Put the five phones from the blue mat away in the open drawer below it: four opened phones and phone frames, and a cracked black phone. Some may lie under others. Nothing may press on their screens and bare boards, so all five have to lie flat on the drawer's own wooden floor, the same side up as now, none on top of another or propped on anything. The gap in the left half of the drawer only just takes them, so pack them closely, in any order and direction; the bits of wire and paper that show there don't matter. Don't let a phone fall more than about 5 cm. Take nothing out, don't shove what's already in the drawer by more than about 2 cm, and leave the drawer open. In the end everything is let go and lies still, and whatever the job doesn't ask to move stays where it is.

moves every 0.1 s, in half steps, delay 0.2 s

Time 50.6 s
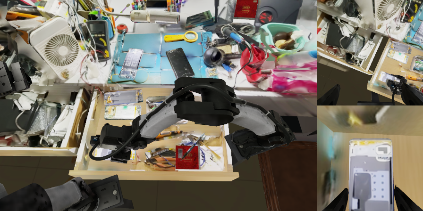C562 R442701300449586502500497600068 L402605325482588544595505531092

R502506502
R504510504
R504512504
R504518504
R501520506
R501516506
R501516506
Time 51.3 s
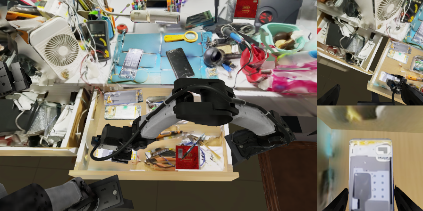C562 R442703300449586502500497600068 L402605325482588544595505531092

R499516506
R497514506
R499516506
R499516506
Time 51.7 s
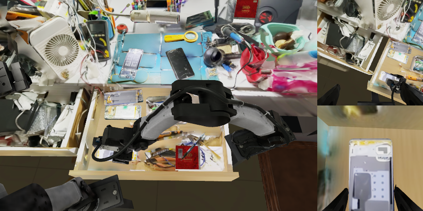C562 R443705300449586502500497600068 L402605325482588544595505531092

R497512506
R499514506
R497516506
R497516506
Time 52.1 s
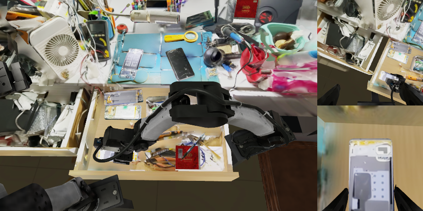C562 R443707300450586502500497600068 L402605325482588544595505531092

R500500500
hold
hold
hold
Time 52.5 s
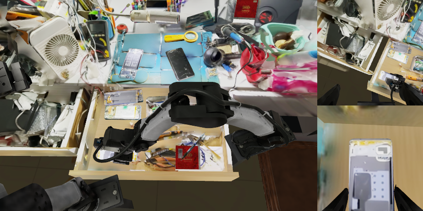C562 R442708300449586502500497600068 L402605325482588544595505531092

R500500500500500500514
R500500500500500500510
R500500500500500500505
hold
hold
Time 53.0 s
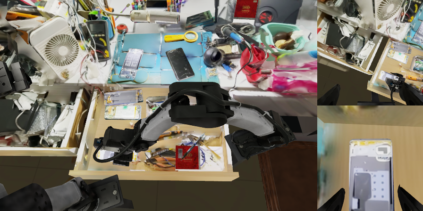C562 R442708300449586502500497600078 L402605325482588544595505531092

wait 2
R496492500
R494484499
R492468499
R488452501
R485420504
R479386510499500508500
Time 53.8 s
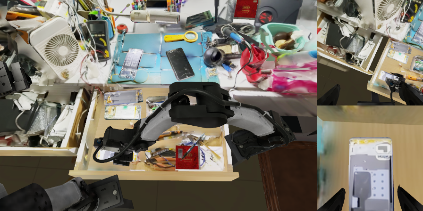C562 R443708300451587503500497600078 L402605325482588544595505531092

R466336516498500516500
R455294523499500522500
R469286543499510524500
R492298568499520524500
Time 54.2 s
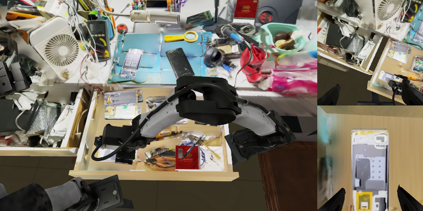C562 R448699300458591503500496600078 L402605325482588544595505531092

R533342593502534518500
R564380610502546514500
R595424618501554508500
R609448622501560506500
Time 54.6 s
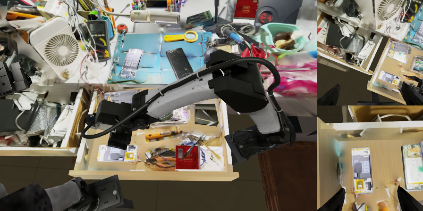C562 R449673310452587508510497599078 L402605325482588544595505531092

R612462622501562506500
R611464622503564508500
R609468622503564508500
R609472622503564508500
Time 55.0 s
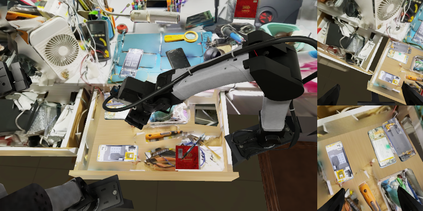C562 R466667328457588522539496592078 L402605325482588544595505531092

R608476624503564508514
R608480626505562507514
R606486627505560507508
R604490627504560504500
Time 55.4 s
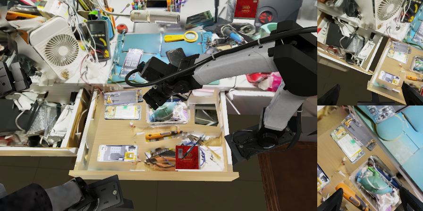C562 R483666348466587536567495574088 L402605325482588544595505531092

R588494625504554504500
R572498623504548504500
R547506612502536502500
R524512607502528502500
